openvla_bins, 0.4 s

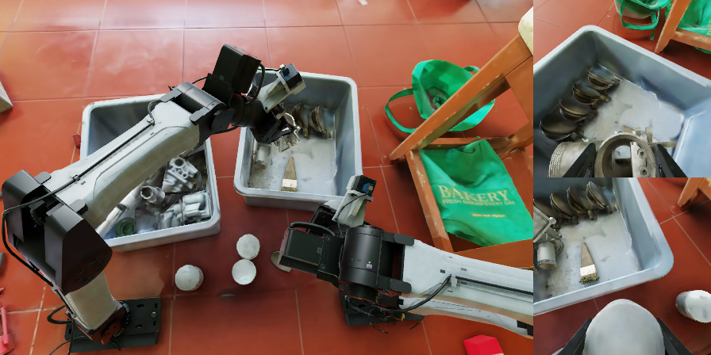R 141 76 561, 12 -32 94, 93 38 1, 56. L 40 -129 600, 69 -2 73, 43 82 -38, 54. Camera 719, 5 -38 -92

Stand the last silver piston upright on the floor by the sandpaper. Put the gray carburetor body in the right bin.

126 151 147 123 129 118 43 154 138 139 125 145 155 36
